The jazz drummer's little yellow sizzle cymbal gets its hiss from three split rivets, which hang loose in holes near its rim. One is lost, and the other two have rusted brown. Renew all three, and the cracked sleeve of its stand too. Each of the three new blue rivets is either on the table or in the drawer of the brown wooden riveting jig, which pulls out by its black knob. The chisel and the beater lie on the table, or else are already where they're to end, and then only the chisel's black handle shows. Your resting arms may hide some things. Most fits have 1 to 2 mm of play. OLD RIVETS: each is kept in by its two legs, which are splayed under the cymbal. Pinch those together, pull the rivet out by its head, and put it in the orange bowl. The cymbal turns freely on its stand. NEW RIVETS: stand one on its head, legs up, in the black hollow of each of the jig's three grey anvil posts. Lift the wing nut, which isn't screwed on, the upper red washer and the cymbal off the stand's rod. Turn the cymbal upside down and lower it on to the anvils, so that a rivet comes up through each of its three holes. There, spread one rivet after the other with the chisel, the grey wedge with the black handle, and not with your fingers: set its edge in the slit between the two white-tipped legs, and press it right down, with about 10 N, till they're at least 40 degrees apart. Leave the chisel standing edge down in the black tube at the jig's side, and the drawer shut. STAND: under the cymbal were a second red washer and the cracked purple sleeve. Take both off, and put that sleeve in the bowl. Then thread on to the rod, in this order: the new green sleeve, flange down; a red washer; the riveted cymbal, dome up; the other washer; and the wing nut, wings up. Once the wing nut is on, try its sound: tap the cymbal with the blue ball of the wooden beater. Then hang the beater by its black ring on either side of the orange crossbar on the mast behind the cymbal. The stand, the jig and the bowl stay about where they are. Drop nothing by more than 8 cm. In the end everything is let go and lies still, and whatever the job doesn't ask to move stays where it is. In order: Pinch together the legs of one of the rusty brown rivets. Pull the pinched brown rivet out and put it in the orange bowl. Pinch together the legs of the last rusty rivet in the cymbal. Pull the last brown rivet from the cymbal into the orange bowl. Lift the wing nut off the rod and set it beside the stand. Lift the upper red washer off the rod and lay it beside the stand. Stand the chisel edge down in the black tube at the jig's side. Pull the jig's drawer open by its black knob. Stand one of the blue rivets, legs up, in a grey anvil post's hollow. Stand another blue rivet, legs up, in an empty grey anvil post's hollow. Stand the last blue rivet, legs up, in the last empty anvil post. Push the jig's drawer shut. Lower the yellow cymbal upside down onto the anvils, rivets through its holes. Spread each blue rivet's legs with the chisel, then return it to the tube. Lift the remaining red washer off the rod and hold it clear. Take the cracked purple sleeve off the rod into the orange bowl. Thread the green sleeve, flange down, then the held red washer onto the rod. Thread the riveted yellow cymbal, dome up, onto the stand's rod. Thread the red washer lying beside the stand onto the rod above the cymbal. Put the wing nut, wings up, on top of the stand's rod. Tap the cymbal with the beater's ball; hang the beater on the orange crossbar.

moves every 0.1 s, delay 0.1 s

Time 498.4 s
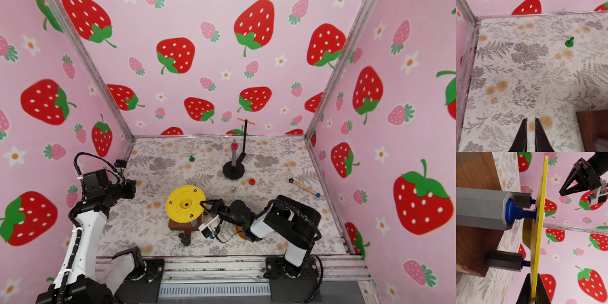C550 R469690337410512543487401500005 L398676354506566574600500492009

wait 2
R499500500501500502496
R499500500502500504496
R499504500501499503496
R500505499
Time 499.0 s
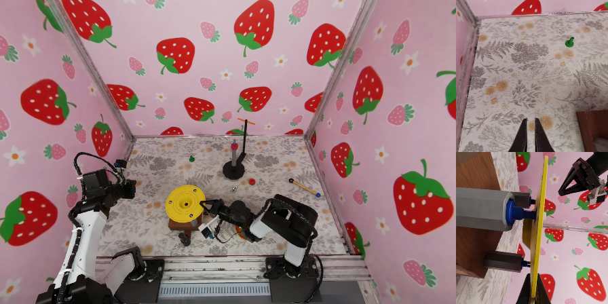C550 R469691337410510543489401500005 L398676354506566574600500492009

R501504499
R501505499500500501496
R501507500
R501506500499500499496
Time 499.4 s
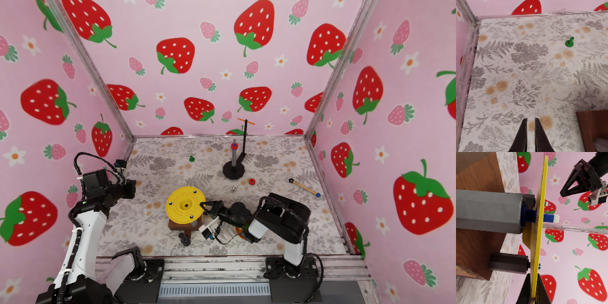C550 R469693337410509543490401499005 L398676354506566574600500492009

R501504500
hold
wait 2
R501501500499500500516
R501501500499500500516
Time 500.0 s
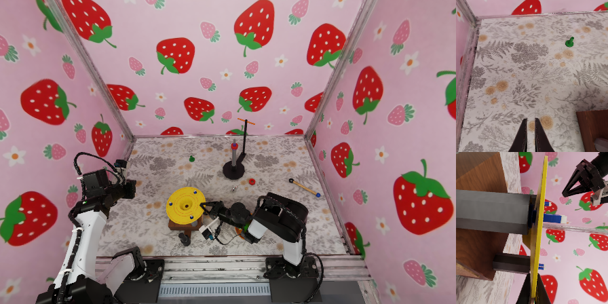C550 R469694337410509543489401500007 L398676354506566574600500492009

R501501500500500499513
R501506500
R502507500499500497500
R501507500499500497500
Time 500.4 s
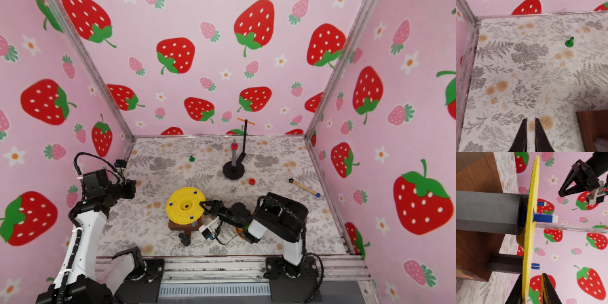C550 R468693337410507542491400499020 L398676354506566574600500492009

R501506500
R501506499
R501505500
R501503500
hold
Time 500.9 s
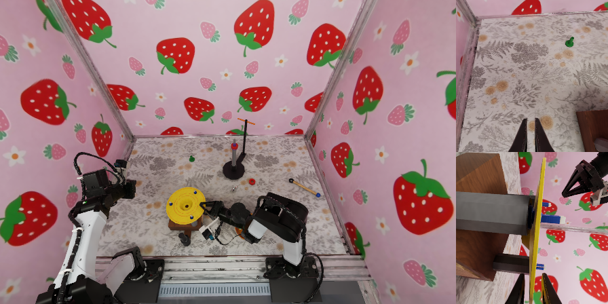C550 R469694336410510542489401501020 L398676354506566574600500492009

hold
hold
R500498500
R500498500
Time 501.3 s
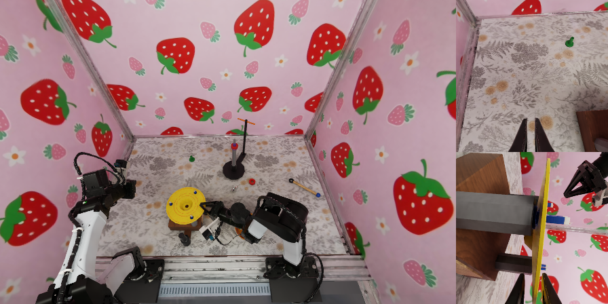C550 R469695336410511542488401500020 L398676354506566574600500492009

R500498500
hold
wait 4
R509498496 L512500490497500500500
R519498493 L523500481494499500500
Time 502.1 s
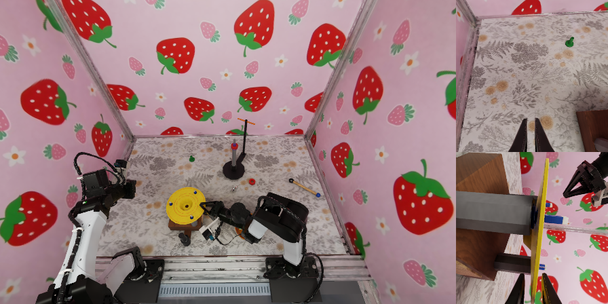C550 R469695336410511542488401500020 L399676354506567574600500492009

R521497492 L525500477493499500500
R520492496499502503500 L524502471491496499500
R519489498499504504500 L522506468489493500500
R521488499497505505500 L525508465488493500500
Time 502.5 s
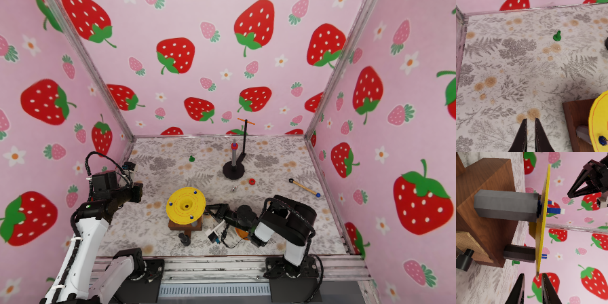C550 R476695333410512542487401501020 L409675349509570571599500487009

R515490501497504505500 L514507472490492500500
R516490505494507507500 L510508473490490500511
R517491508491509508500 L512509471489489501511
R522489509489511509500 L522511467488492501506
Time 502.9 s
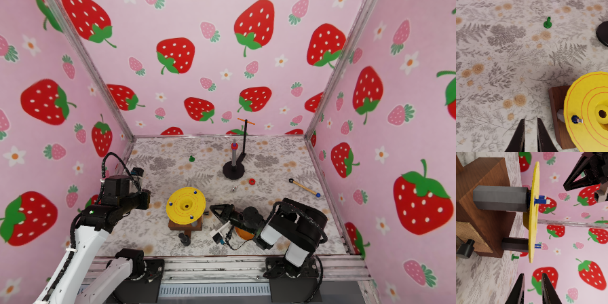C550 R481692332411510544491401504020 L418676341509575566599499487016

R517489510492510508500 L511508474491491501500
R518493510490510507500 L506510475492488502508
R520498510487511506500 L507512474491487503508
R524498511486512507500 L517514469490490503505
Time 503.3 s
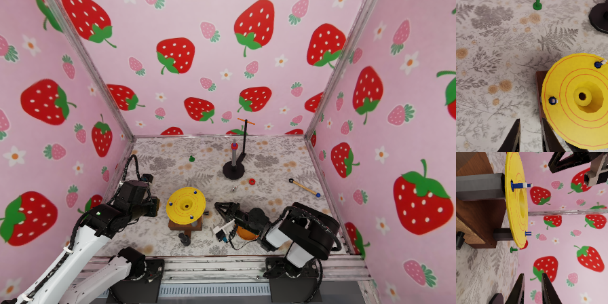C550 R487687334415506552500401511020 L429679331510581558599497487027

R518499510488510506500 L507511478492489503500
R518503510487510505500 L505513479493488503508
R520504510486511505500 L506513478493488503508
R525501511485513506500 L516516473492491503500
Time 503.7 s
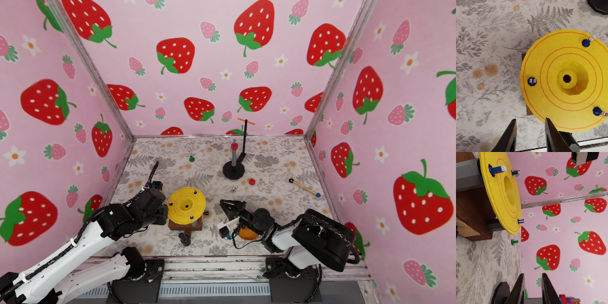C550 R492684335419504558509402519020 L437683324509586550599497488035

R519503510487510505500 L507512481494490504500
R519506510486510505500 L506513482494489504500
R520511510484511504500 L508513481495489503500
R525507510484512505500 L515516475494492503500
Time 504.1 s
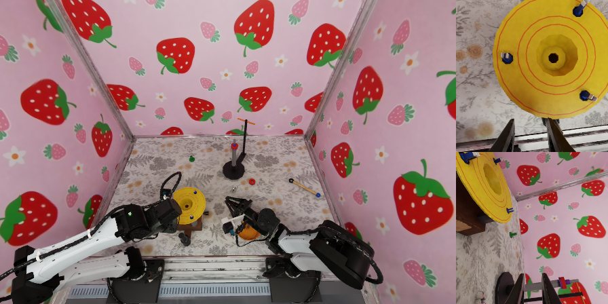C550 R497681337423503564517405525020 L443688317506590543600498491035

R519505509487510504500 L508511482496492503500
R522508510485511505500 L508514484495491503500
R525512510481513505500 L511517482494492503500
R525510510483512505500 L512515482495494502500
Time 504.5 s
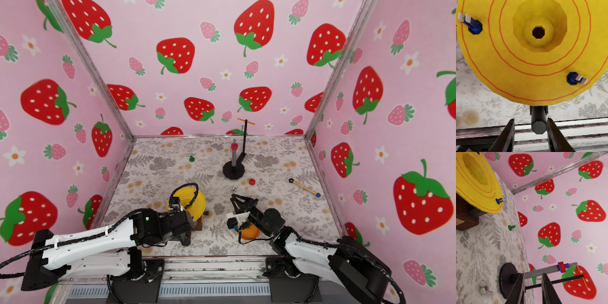C550 R503678339429503570526408531020 L450694311503593537600500494035

R528507510481514507500 L507509488497495501500
R531510512478515508500 L499502496499495500500
R535508514476517509500 L495499500500495501500
R537500515477518511500 L493499500500497502500
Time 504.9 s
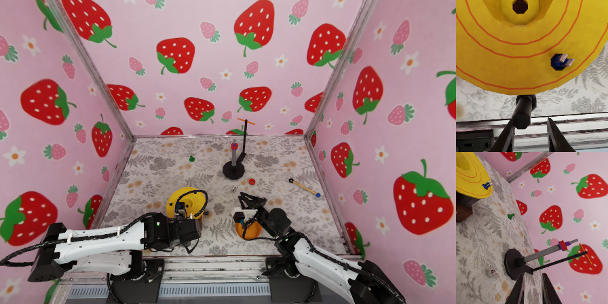C550 R513678341438507578538416538020 L454697307503594534600498496035

R536500514477518512500 L492499500500497503500
R536502512476517512500 L492499500500498503500
R536506511475517512500 L493499500500498503500
R535503510476517513500 L493500500500499503500
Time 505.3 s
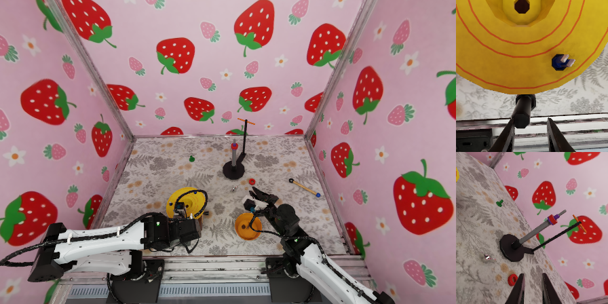C550 R527674346454515587558430542020 L454697307503594534600498498035

R534501508477516514500 L494500500
R533500507478515515500 L495500501
R533499507479515515500 L497500501
R531499506479515515500 L499500501
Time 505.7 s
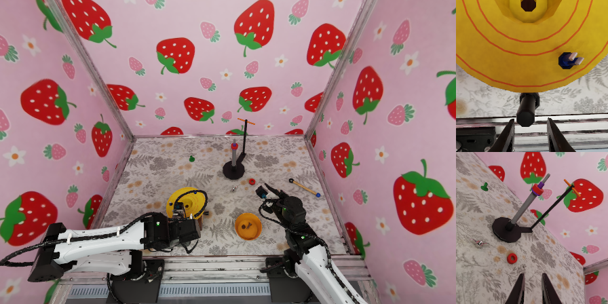C550 R538674348467525591572444542020 L453697306501594533600500498035

R530500506479514516500 L499500502
R530501506480514516500 L500499502
R530501506480514516500
R528500506481514516500
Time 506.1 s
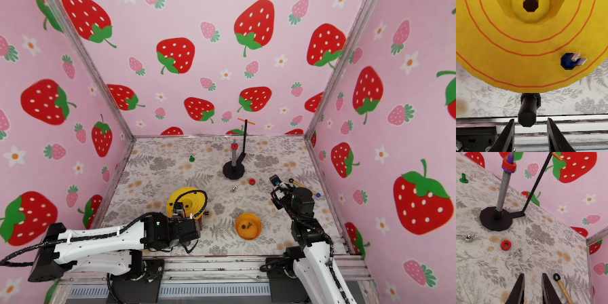C550 R551673351480539590586464535020 L452697307500594534600500499035

R528499506481514516500
R528500506482514516500
R518500503487509513500
R514501503489508512500
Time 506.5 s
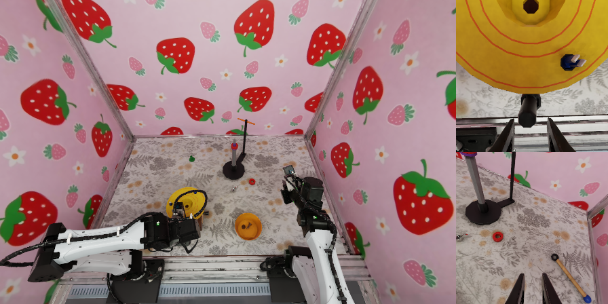C550 R562674354489552585595480525020 L453697307501594534600500499035

R512501502489507511500
R515496504491508510500
R513494505493507508500
R510497503493506507500
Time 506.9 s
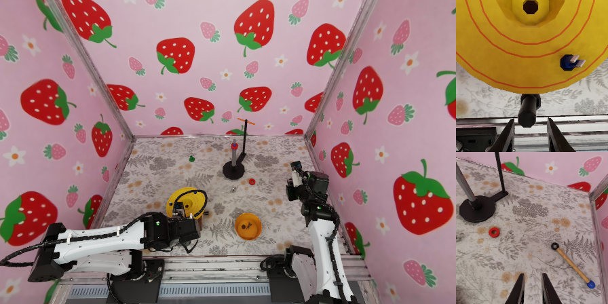C550 R566675355490559580597489520020 L453696307501594534600500499035

R508498502494505507500
R509497503495505506500
R509497503495505506500
R508497504495505506500
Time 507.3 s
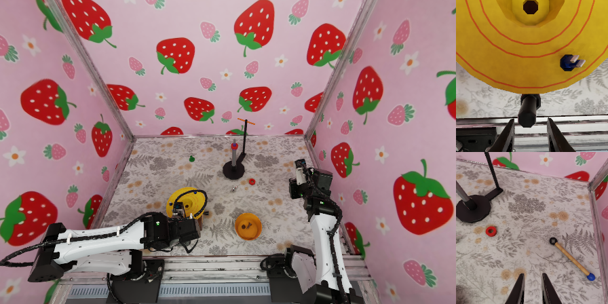C550 R569676355492563577599495515020 L453696307501594534600500499035

R507496504495504506500
R505496503497503505500
R502496502498502503500
R500496502499501503500
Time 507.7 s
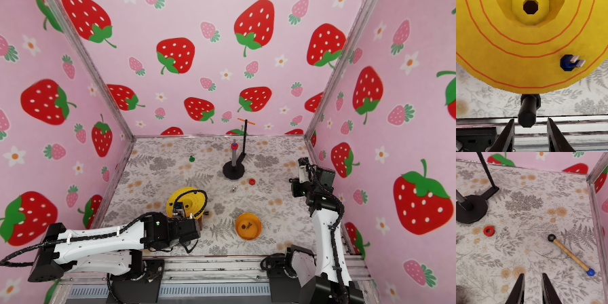C550 R571676356492565575599498512020 L453696307501594534600500499035

R500496502
R500496502
R500495502
R501496502
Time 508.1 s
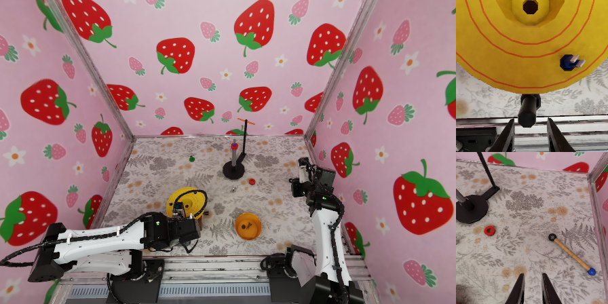C550 R571675356492566575599499512020 L453696307501594534600500498035

R501497502
hold
hold
hold
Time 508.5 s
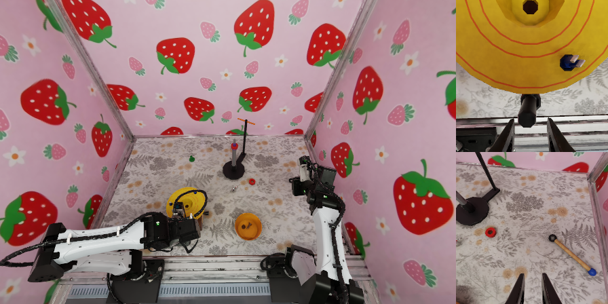C550 R571675356491566575599501511020 L453696307501594534600500498035

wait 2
L504512502501500498500
L507520503501500497500
L506524503501500497500
L503526502
